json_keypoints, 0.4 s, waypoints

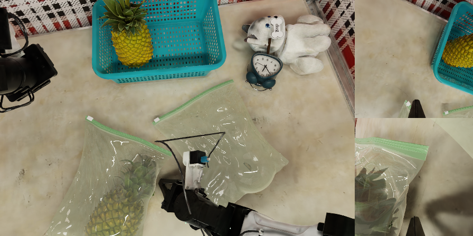R 244 22 25, 59 55 -59, -14 -65 -74, 0. L 496 221 227, 52 -9 -85, 28 -93 26, 0. Camera 156 -4 754, 33 -5 -94, -19 -98 -1
{"right": {"points": [172.8, -44.0, 95.9, 245.5, 28.2, 32.6, 242.7, 15.2, 17.7]}, "left": {"points": [434.1, 231.0, 329.4, 498.8, 211.4, 229.8, 493.3, 229.9, 224.5]}}

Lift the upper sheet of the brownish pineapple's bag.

{"right": {"points": [173.0, -34.6, 112.4, 249.0, 44.7, 63.0, 246.3, 34.3, 46.2]}, "left": {"points": [437.2, 227.9, 331.5, 495.6, 213.2, 227.2, 487.9, 231.0, 222.3]}}
